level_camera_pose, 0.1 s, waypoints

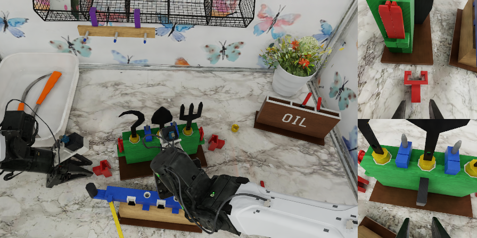R 13 592 298, -27 67 70, 94 1 35, 29. L -200 651 314, 79 59 16, 22 -3 -98, 29. Camera 698, 5 80 60, 100 -6 0
R503648325473567570594501535029 L450663328579559516522497402029

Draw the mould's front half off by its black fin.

R503646327482562577597501523030 L449658329580557518521500402030
